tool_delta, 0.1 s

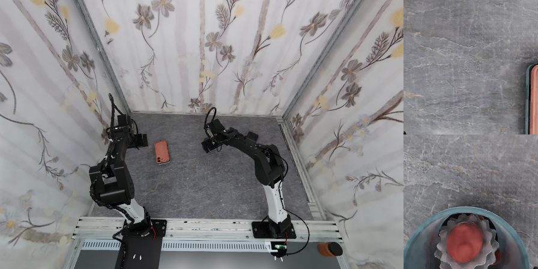R 88 832 553, -24 90 37, 84 0 54, 95. L -332 761 497, -10 92 39, 97 0 25, 95. Camera 891, 3 80 60, 100 -4 0

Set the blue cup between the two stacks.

R478499406499504500501 L500500500500500500501
